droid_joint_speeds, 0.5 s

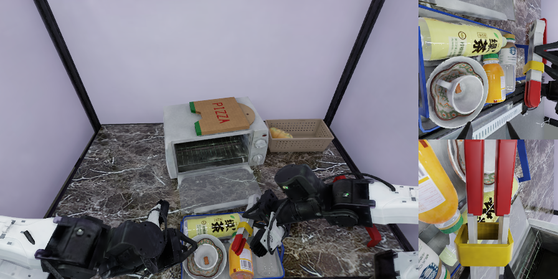R joints 64 70 43 -18 -7 -87, 145 -83 136, 22 68 -70, 39 59 70, 25. L joints -90 65 42 -21 -22 -89, 65 75 153, 37 -67 -65, 0 -70 72, 31. Camera -159 22 684, 75 0 -66, -2 -100 -2

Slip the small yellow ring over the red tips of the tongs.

[-0.01, 0.59, 0.76, -1.01, 0.03, -0.64, 1.00, -0.33, 0.74, 0.66, -1.06, -0.32, -0.45, 0.69]
